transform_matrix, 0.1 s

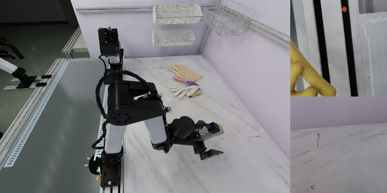R 435 -302 105, 97 -10 -20, -11 -99 -2, 95. L 10 471 47, 8 37 -92, 99 -11 4, 41. Camera 126 -501 615, 7 68 -73, 99 -10 0
right matrix: 0.198 -0.109 0.974 0.435 -0.041 -0.994 -0.103 -0.302 0.979 -0.019 -0.201 0.105; gripper: 0.095
left matrix: 0.084 0.993 0.080 0.010 0.921 -0.108 0.373 0.471 0.380 0.042 -0.924 0.047; gripper: 0.041

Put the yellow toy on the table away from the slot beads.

left matrix: 0.055 0.998 0.018 0.001 0.899 -0.058 0.434 0.486 0.434 -0.008 -0.901 0.065; gripper: 0.030
